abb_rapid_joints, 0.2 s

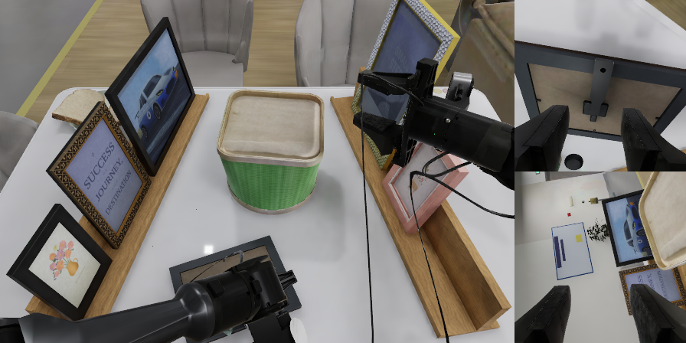R joints -3 92 -78 91 49 1, 455 -150 353, 69 71 -13, -20 1 -98, 48. L joints -54 105 -71 23 54 87, 272 31 79, 34 9 -94, -42 91 -6, 40. Camera 3 6 706, 67 1 -75, 0 -100 -1
T_ROB_R: MoveAbsJ [-2.9,91.5,-77.5,90.6,49.2,0.5], vmax, fine, tool0;
T_ROB_R: g_MoveTo 48.1;
T_ROB_L: MoveAbsJ [-54.4,105.4,-70.9,23.1,54.1,87.1], vmax, fine, tool0;
T_ROB_L: g_MoveTo 40.2;

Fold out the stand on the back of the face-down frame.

T_ROB_R: g_MoveTo 48.2;
T_ROB_L: MoveAbsJ [-55.5,106.0,-70.9,27.8,55.8,87.7], vmax, fine, tool0;
T_ROB_L: g_MoveTo 39.9;
